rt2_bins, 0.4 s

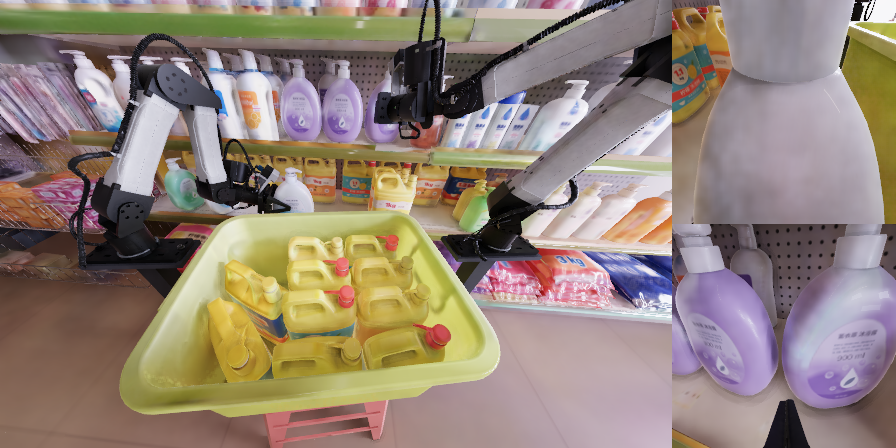R 296 -166 426, 97 20 -15, 20 -98 -4, 0. L 237 125 153, 0 -97 -24, -100 0 1, 60. Camera -326 -5 495, 79 -5 -61, -5 -100 2

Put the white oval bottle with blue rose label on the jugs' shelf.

0 128 128 128 129 128 128 255 129 128 128 128 128 128 203
